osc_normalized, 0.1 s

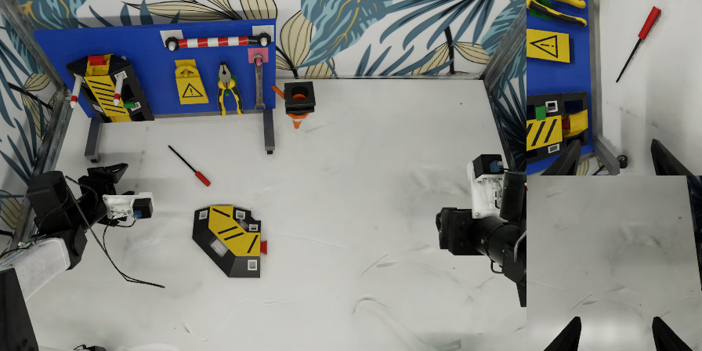R 249 -317 218, 57 0 -82, -1 -100 0, 64. L 387 312 102, 80 -34 -50, -53 -1 -85, 63. Camera -10 -2 861, 48 2 -88, 1 -100 -2

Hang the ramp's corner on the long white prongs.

[0.000, 0.000, 0.000, 0.000, 0.000, 0.000, -0.40, -0.060, -0.113, 0.030, 0.058, 0.145, -0.095, -0.41]
